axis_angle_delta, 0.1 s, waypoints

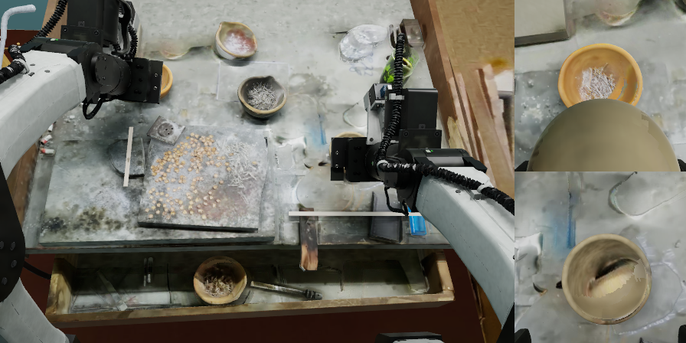R 338 -223 93, 56 2 -83, 2 -100 -1, 93. L 471 172 118, 57 -7 -82, -13 -99 0, 84. Camera -3 -1 703, 45 -6 -89, -3 -100 6

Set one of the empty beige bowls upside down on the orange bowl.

right position: 0.7 -0.1 -1.0; rotation: 0.59 0.17 -0.79 0.6; gripper: 9.4
left position: 1.2 0.1 -0.8; rotation: -0.61 0.41 0.68 1.5; gripper: 7.4
